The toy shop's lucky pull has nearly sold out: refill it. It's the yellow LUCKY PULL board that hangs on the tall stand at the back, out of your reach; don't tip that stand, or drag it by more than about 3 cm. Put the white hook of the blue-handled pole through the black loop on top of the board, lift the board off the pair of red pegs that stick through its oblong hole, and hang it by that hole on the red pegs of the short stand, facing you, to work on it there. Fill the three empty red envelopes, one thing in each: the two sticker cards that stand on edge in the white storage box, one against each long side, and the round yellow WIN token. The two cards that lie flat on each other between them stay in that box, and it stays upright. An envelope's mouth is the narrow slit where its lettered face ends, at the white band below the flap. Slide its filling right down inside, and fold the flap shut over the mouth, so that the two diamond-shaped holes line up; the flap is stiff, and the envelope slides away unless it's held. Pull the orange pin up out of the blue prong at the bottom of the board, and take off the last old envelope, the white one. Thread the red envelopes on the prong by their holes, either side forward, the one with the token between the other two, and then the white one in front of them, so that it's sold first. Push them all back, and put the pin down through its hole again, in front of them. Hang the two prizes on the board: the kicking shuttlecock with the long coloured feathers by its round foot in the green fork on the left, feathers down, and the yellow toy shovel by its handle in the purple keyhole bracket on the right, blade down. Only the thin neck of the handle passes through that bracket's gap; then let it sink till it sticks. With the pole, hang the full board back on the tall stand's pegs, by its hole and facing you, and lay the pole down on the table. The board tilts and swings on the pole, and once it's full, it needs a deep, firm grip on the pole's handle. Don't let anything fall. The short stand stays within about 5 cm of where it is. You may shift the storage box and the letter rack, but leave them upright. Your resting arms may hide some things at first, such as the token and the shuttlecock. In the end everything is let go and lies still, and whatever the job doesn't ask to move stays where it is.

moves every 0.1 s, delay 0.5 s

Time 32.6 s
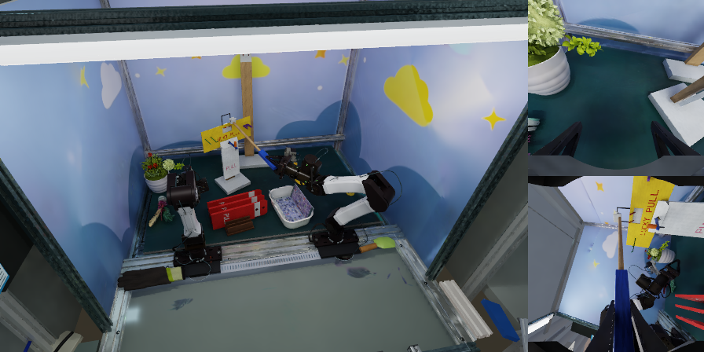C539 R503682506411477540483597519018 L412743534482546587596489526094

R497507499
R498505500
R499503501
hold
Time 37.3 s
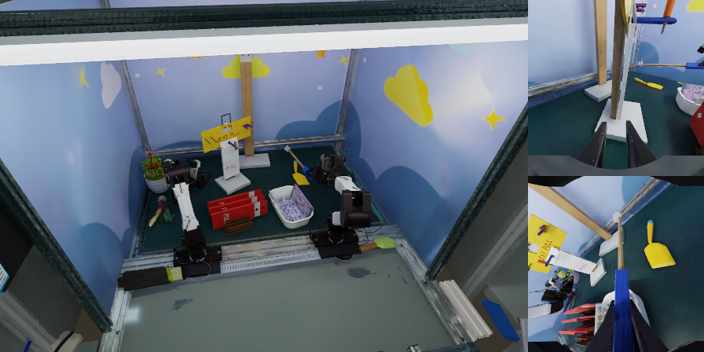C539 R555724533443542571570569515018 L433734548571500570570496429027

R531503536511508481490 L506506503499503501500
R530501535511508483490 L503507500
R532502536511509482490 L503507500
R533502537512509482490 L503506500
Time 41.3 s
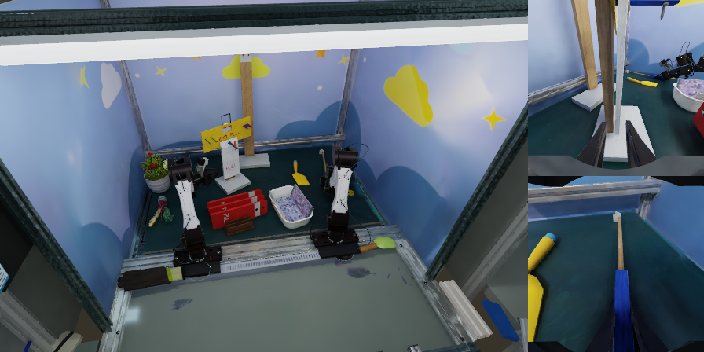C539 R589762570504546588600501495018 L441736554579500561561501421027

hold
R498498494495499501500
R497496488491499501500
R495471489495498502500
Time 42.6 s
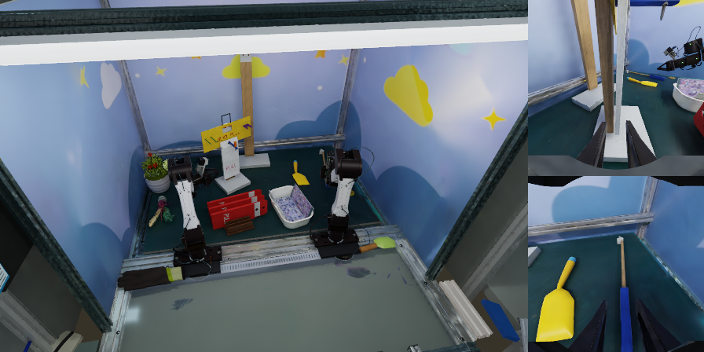C539 R585743568501541591600503498040 L441735554579500561561501421027

R459481491503490502500
R472487493502493502500
R472486493502493502500
R469484493503493502500
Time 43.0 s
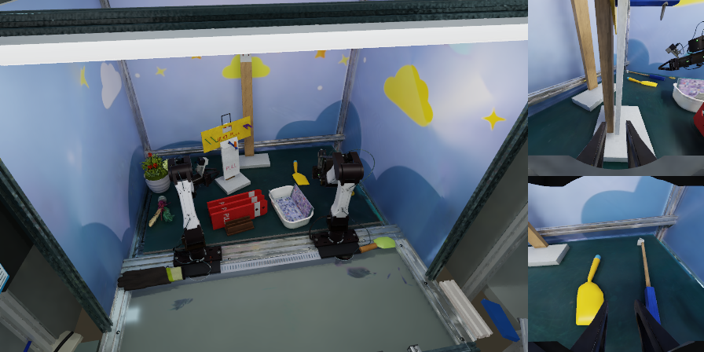C539 R571739565488539591599505510037 L441735554579500561561501421027

R459479492504490502500
R470481495504493501500
R472478496505494502500
R470474497506493502500
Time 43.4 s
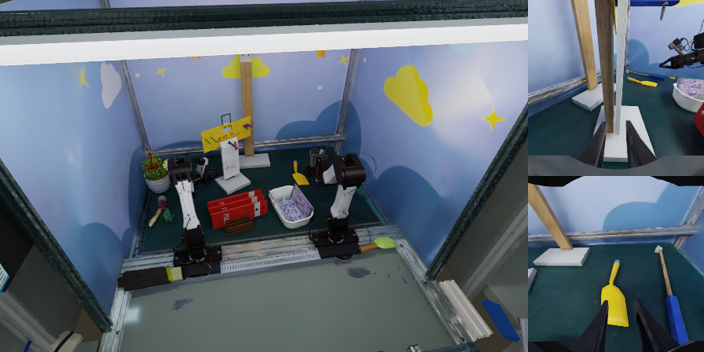C539 R560734563478535591598507521037 L441735554579500561561501421027

R461468496508491503500
R469471498507493503500
R469472497507493503495
R466472496507492503495
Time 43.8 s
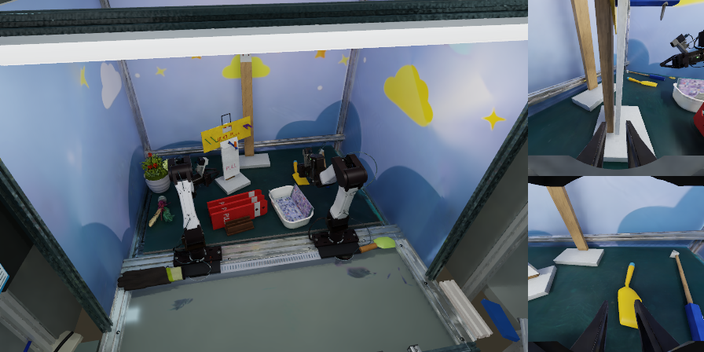C539 R549731560469533589595508530037 L441735554579500561561501421027

R458469495507490503500
R456467495508489503500
R457468495508489502500
R457472494508489502500
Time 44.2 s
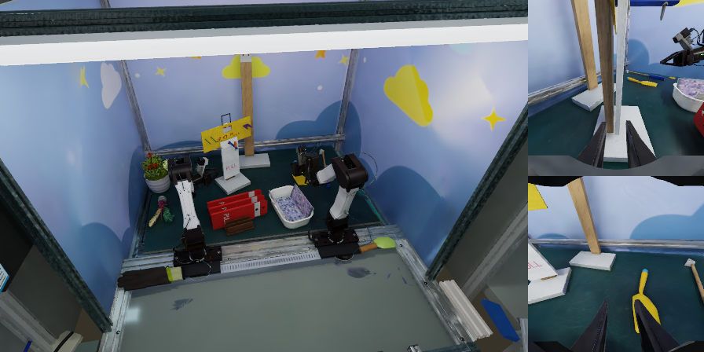C539 R540727559461529588592508538036 L441735554579500561561501421027

R469480496506493501500
R468480495506492501500
R465477495506491501500
R458472493508489502500
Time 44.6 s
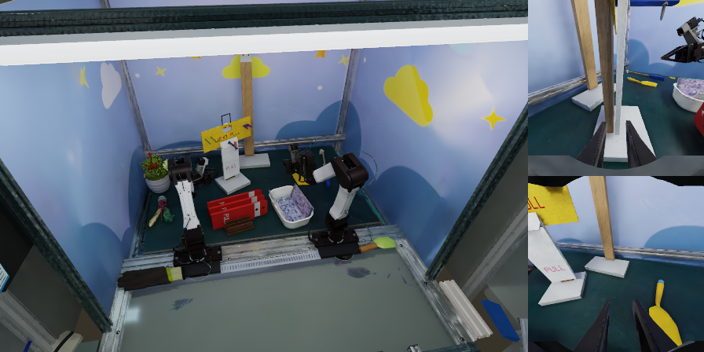C539 R529721557453523585588508547032 L441735554579500561561501421027

R467477494507491501500
R467478494507491501500
R464477493507490501500
R455473491508488502500
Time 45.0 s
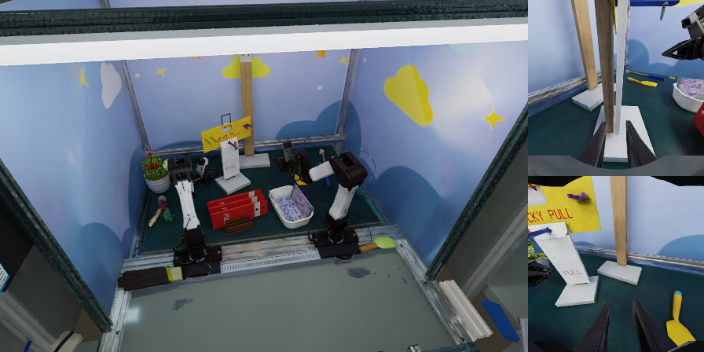C539 R517715555444519580583508556032 L441735554579500561561501421027

R452471489508486502500
R453471489508486502500
R454472489508487502500
R457475489507488502500
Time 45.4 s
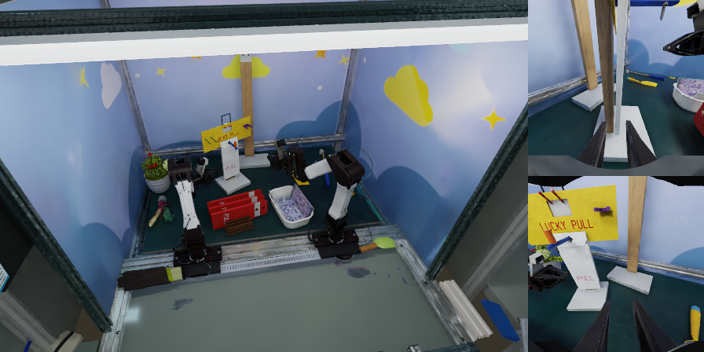C539 R509711553438515577578507562032 L441735554579500561561501421027

R462479490506489501500
R468482492505491501500
R474484493505492500500
R477488493504493500500
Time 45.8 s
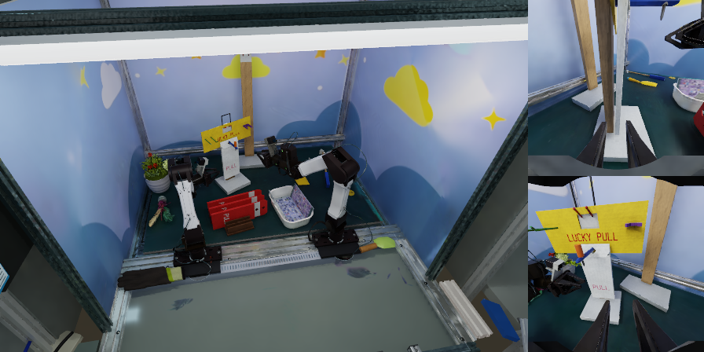C539 R494704551428509569570505572032 L441735554579500561561501421027

R482492493503495499500
R480490494503495500500
R476486494504495501500
R480488495504496501500
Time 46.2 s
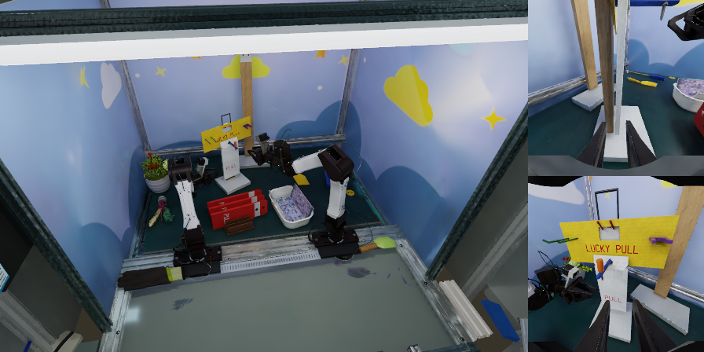C539 R484699550422504563563503578032 L441735554579500561561501421027

R486492495503496500500
R492495496502498499500
R494495497502498500500
R494494497503498500500
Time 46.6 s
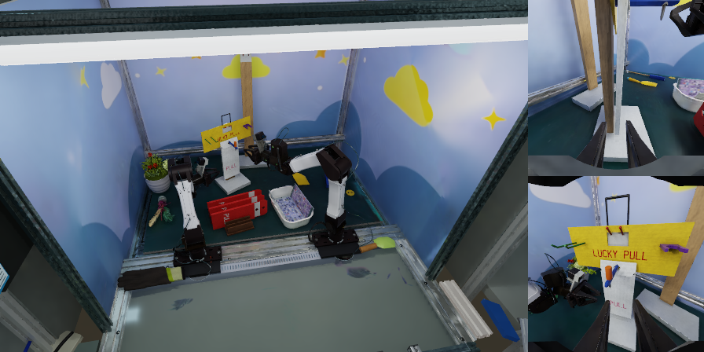C539 R480697549420503560560502580032 L441735554579500561561501421027

R494495498503498499500
R494495497
R495496497
R497500498
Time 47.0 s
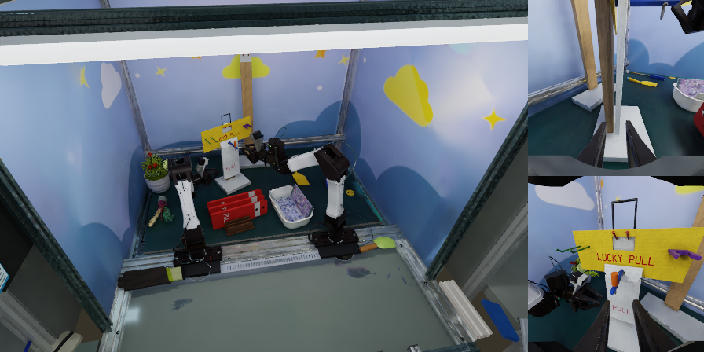C539 R476695548419501558558502581032 L441735554579500561561501421027

R499502499
R500502501
hold
hold
hold
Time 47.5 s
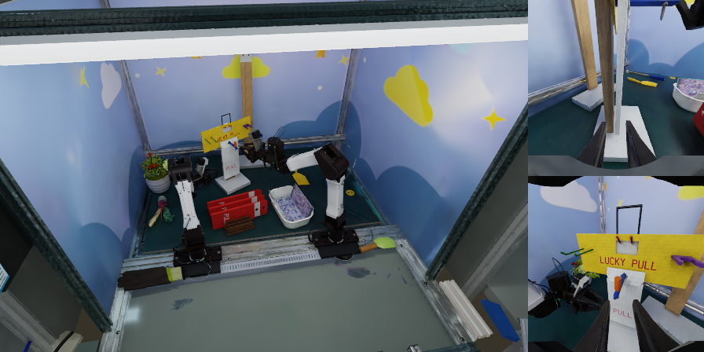C539 R475693548418500557557500582032 L441735554579500561561501421027

hold
hold
hold
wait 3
R494500503499499500500 L506501506500498500500
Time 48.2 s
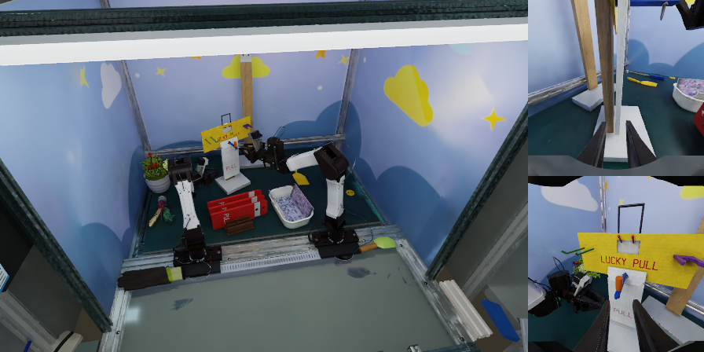C539 R475694548418500557557499582032 L441735554579500561561501421027

R488501506498498499500 L512501511500496501500
R489501505 L511501511500497501500
R489502505 L511501512500497501500
R490502505 L507502512499497500500
R489501506 L507503511498497500500
R491502503 L507504508
R493501502 L506504506
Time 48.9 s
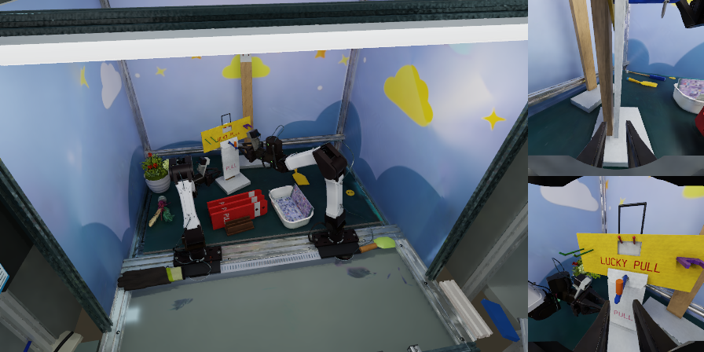C539 R472693549417501556556499583032 L444735555579500561561502421027

R493500501500499501500 L505504506499499500500
R492498502 L506503506
R492498502 L507503506499501500500
R492497502 L508502505
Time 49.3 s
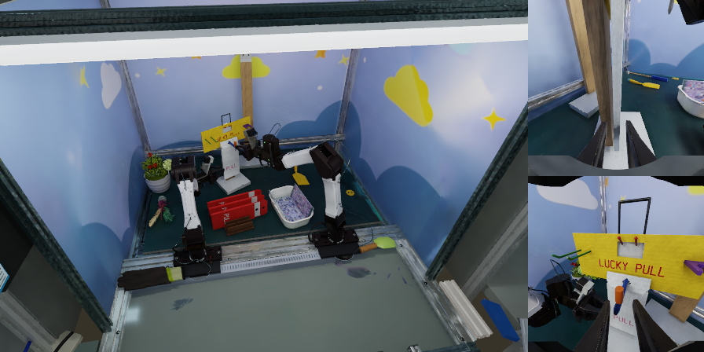C539 R469693552417501556556500583032 L447735558579500562562503421027

R494497500 L505501504
R496499499 L502503502
R498501498 L501504502
R498501498 L501504502
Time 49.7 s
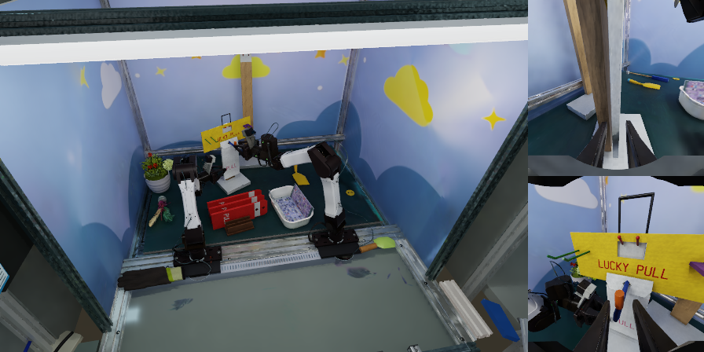C539 R467694553417502556556500583032 L450735559579500561561503421027

R498501498 L500504502
R498501498 L500504502
R498501498 L500503502
R499501499 L500503502
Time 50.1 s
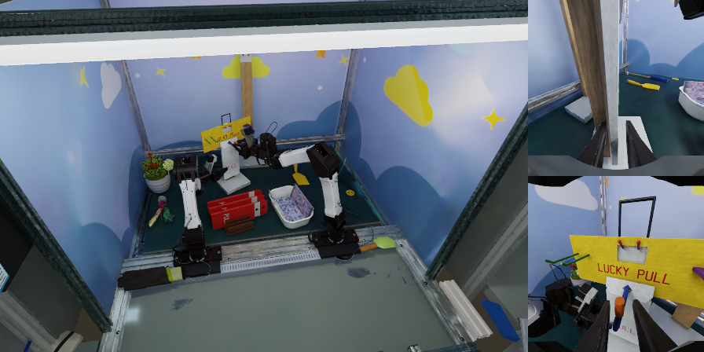C539 R466693554417501555555499583032 L451735560580500561560504420027

L500503502
L501503501
L501502501
hold
L501502500
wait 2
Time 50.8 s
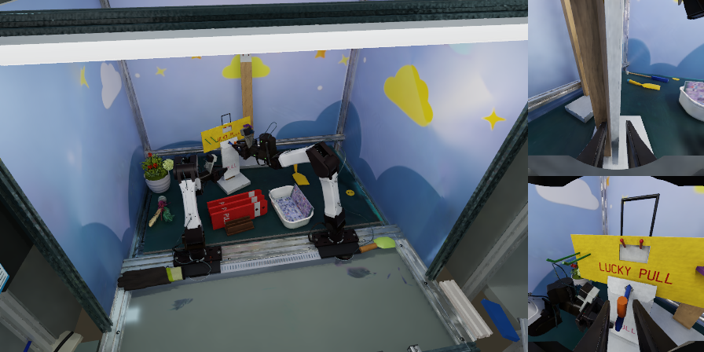C539 R466693553416501555555500584032 L451735560579500561561503421026

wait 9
R500500500501500501495 L501501500500500500495
R500500500501500501495 L501501500500500500495
R500500500501500501494 L501501499500501500494
R500499500501500501494 L502501498500502500494
R500499499500500500494 L503501497500502500494
R501500499500500500494 L503501496500502500494
R501501499500500500494 L504501496500503500494
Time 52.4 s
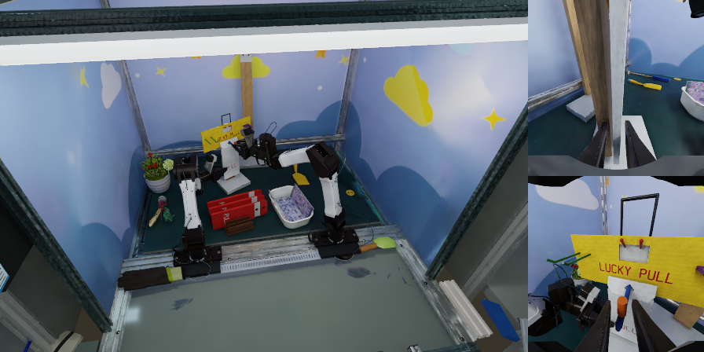C539 R466693553416501555555500584029 L450735561579500562562503422023

R500501499500500500494 L504501496500503500495
R500501500500500500494 L503500497500502500495
R500502499500500500494 L503500497499502500495
R500502499500500500495 L503500497499502500495
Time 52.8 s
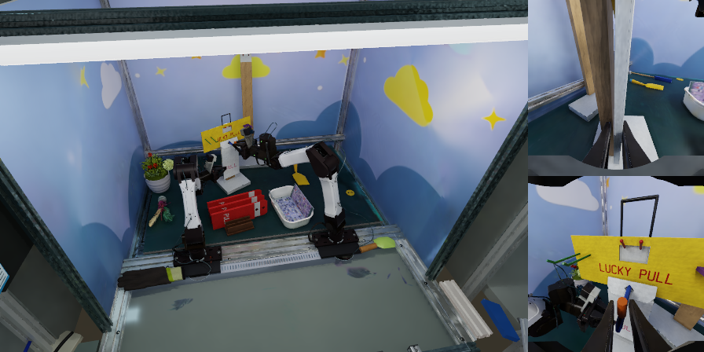C539 R465693553416500555555500584022 L450735561578500563563503422016

R500502500500500500495 L503500497499502500495
R500502500499500499495 L502500497499502500507
R500502500499500499495 L503500497
R501497499499500499507 L503500497
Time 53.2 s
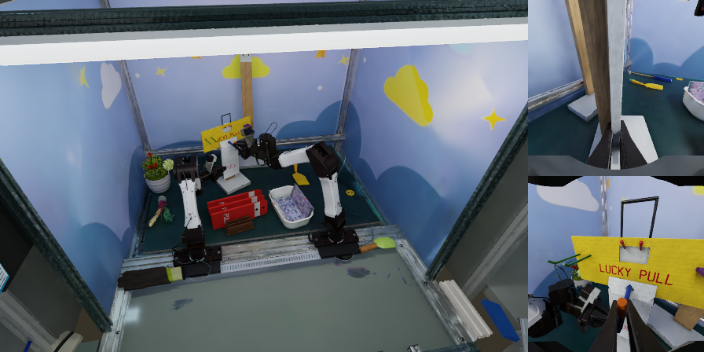C539 R465692553416500555555500584013 L450735561578500563563503422009

R501493499 L502500497
R501489499 L502500497
R501485499 L502500497
R502482499 L502500497
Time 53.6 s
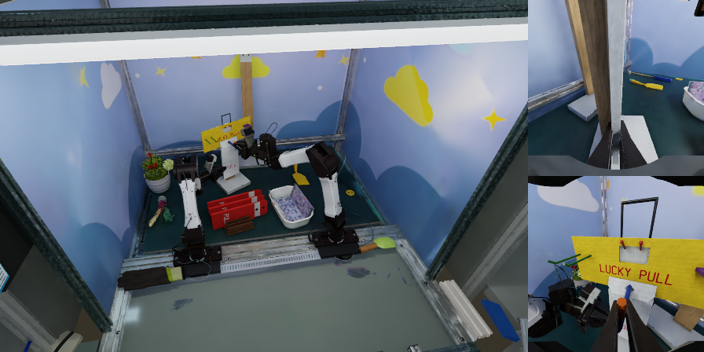C539 R466692553416499555555500584012 L450735561578500563563503422009

R502478498 L502500497
R502478498 L502500497
R502475498 L503500497
R503472498 L503500497
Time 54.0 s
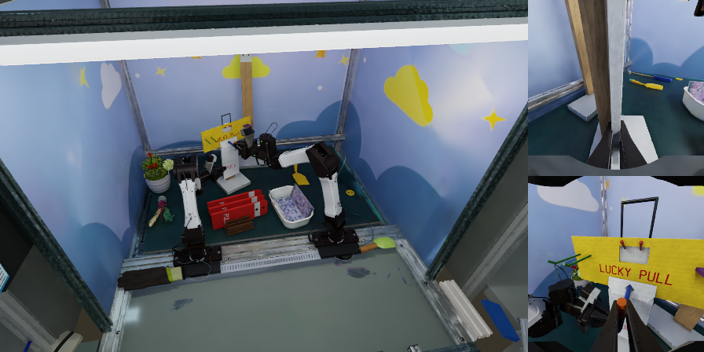C539 R465692553416500555555500584012 L450735561578500563563503422009

R503471498502500502500 L502500497
R502468498503500503500 L502500497
R502465499503500504500 L502500497
R502465499504500504500 L502500497
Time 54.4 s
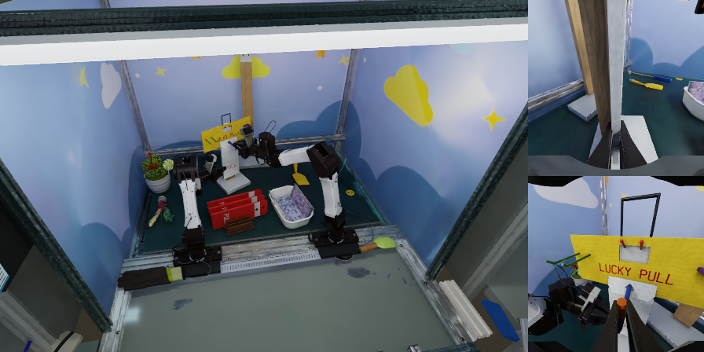C539 R465692553416503555555500584012 L450735561578500563563503422009

R502466499504500505500 L502500497
R502465498505500506500 L502500497
R502465498505500506500 L502500497
R502465498505500506500 L502500497
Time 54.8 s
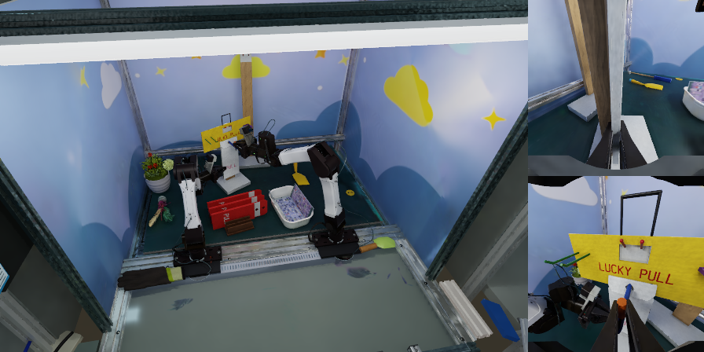C539 R465692554417505555555501584012 L450735561578500563563503422009

R502465498505500506500 L502500497
R502466498505500506500 L502500497
R502469498505500506500 L502500497
R502482498503500504500 L502500497
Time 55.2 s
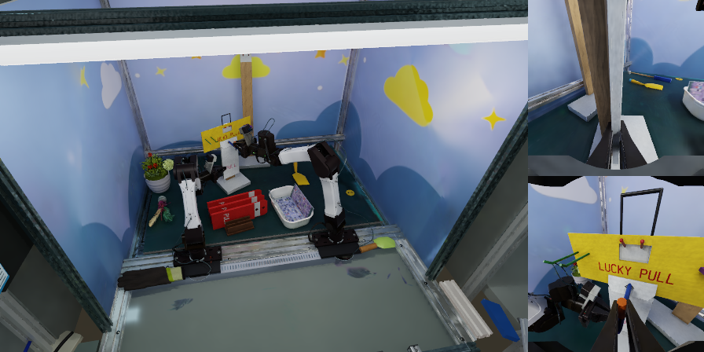C539 R465692554417507555555501584012 L450735561578500563563503422009

L502500497
R499514501498500497500 L502500497
R499518502497500496500 L502500497
R499517502497500496500 L502500497
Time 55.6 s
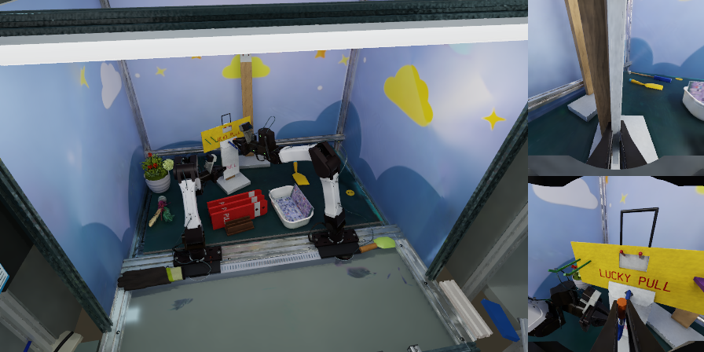C539 R465688554417505555555501584012 L450735561578500563563503422009

R499517502497500496500 L502500497
R499517501497500496500 L502500497
R499516501497500497500 L502500497
R499513501498500497500 L502500497
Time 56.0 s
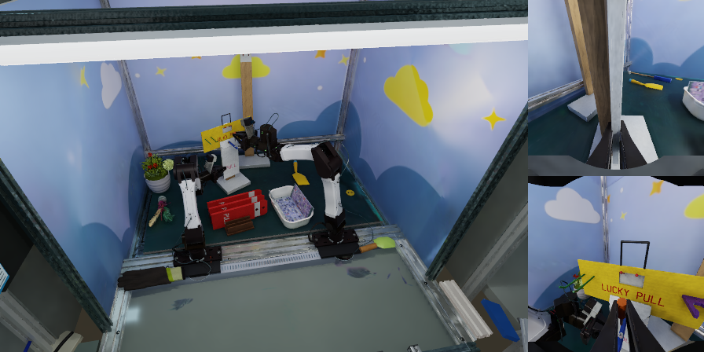C539 R466679553417496555555500584012 L450735561578500563562503422009

R499508501 L502500498
R498505501 L502500497
R499504501 L502500497
R499503501 L502500498
L502500497
L502500497
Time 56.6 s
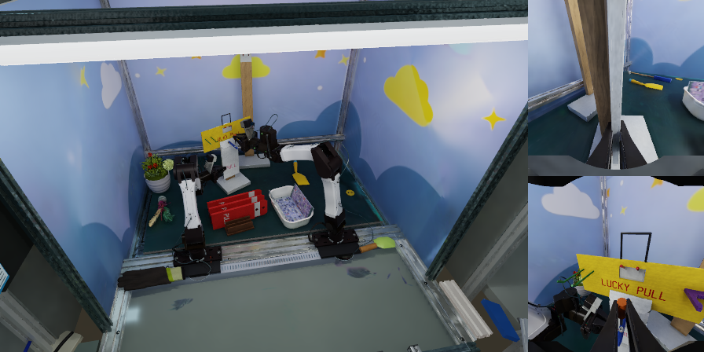C539 R466682553416499555555500584012 L450735561578500562562503422009

L502500497
L502500497
L502500497
L502500497
